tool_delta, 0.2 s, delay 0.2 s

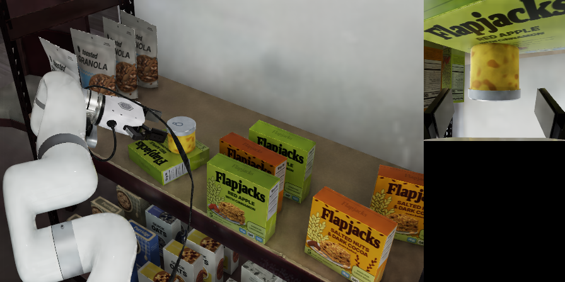R -121 633 997, 88 42 20, -22 0 97, 88. Camera 744, 0 56 83, 100 0 0

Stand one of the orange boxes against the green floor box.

R479501488500500500501
